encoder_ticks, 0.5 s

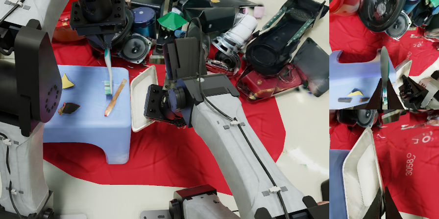R joints 10 58 41 -47 -5 20, 231 -100 111, 41 16 -90, -10 -97 -22, 8. L joints -18 112 115 -91 10 -18, 344 13 195, -2 -17 -98, -1 -98 17, 10. Camera -117 -3 711, 50 -15 -85, -8 -99 13
2163,2708,2515,1512,1992,2272,8,1843,3325,3360,1013,2161,1848,10

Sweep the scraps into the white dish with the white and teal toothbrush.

2167,2678,2502,1497,1992,2270,0,1833,3266,3227,1099,2154,1909,0
